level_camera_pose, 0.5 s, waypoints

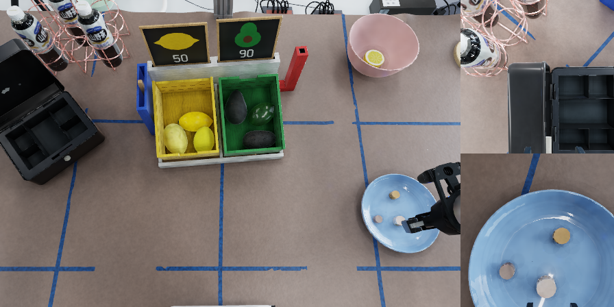R 453 719 76, 0 100 0, 97 0 26, 40. L -522 521 377, -1 100 2, 65 2 -76, 47. Camera 786, 2 95 33, 100 -2 0
R613680269500600500597500526040 L369630344499600502565502424047

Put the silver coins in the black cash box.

R612691272500600500597500526036 L378654325493599508565511424046
